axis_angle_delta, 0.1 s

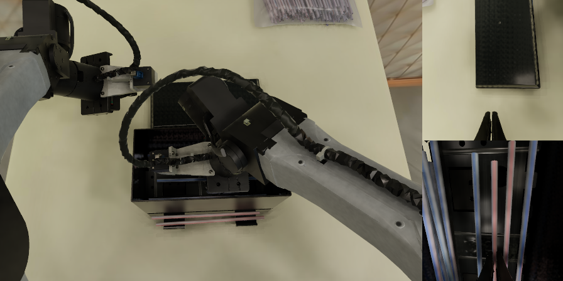R 293 5 81, 14 17 -97, 99 0 15, 6. L 449 156 85, 27 -53 -80, -94 1 -33, 4. Camera 109 35 670, 37 -4 -93, -5 -100 2

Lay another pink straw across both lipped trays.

right position: -0.7 -0.1 4.9; rotation: -0.21 -0.95 -0.22 2.5; gripper: 0.4
left position: 0.0 0.0 0.0; gripper: 0.4
